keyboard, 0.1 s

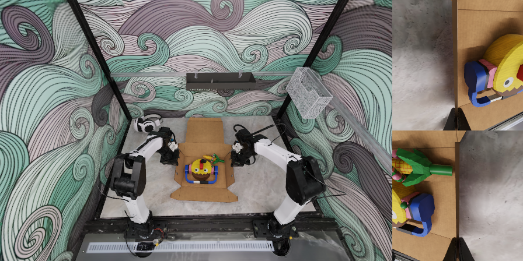R 198 803 426, -34 94 1, 94 34 -4, 2. L -118 806 436, 36 93 -6, 93 -37 -4, 3. Camera 890, -1 76 65, 100 1 0

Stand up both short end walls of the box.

R> a4 r1 w1 l3 x2 L> d4 r1 j3 x3
